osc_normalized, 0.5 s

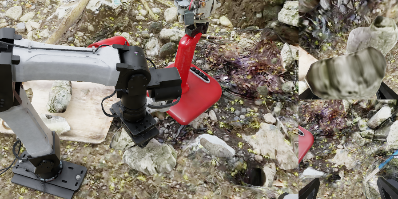R 278 -343 293, 48 2 -88, 1 -100 -1, 95. L 117 88 117, -1 4 -100, -62 -78 -3, 81. Camera -262 -64 779, 59 17 -79, 28 -96 0

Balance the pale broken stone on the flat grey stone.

[0.000, 0.000, 0.000, 0.000, 0.000, 0.000, -1.00, -0.026, -0.090, -0.072, 0.003, 0.003, -0.019, -0.49]
